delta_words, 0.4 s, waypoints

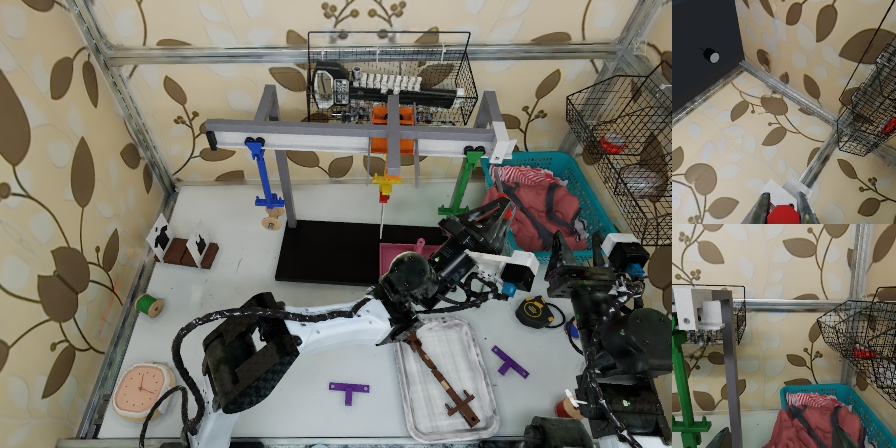R 373 515 375, 6 -18 98, 100 0 -6, 54. L 249 467 401, 69 -49 53, 60 79 -6, 14. Camera 881, -2 78 62, 100 2 0

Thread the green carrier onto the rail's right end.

R up 1 tipaway 0 open 1 L right 9 away 15 tipaway 1 tipright 1 close 14
